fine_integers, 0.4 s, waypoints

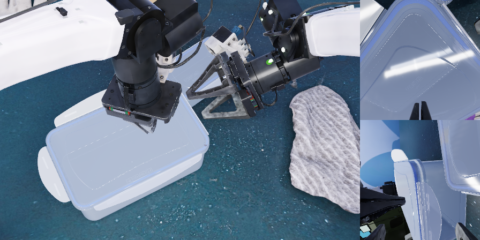R 277 -34 94, -27 89 -38, 11 -36 -93, 74. L 228 51 100, -5 -6 -100, -30 -95 8, 0. Camera -129 -3 731, 50 1 -86, 2 -100 0
27719,-3379,9377,-19391,-2874,1894,7434,22786,5125,10008,30328,-4751,-570,0

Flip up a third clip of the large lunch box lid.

27261,-3737,9146,-18135,-3048,1890,7572,22696,6712,7473,31279,-4555,-1171,0
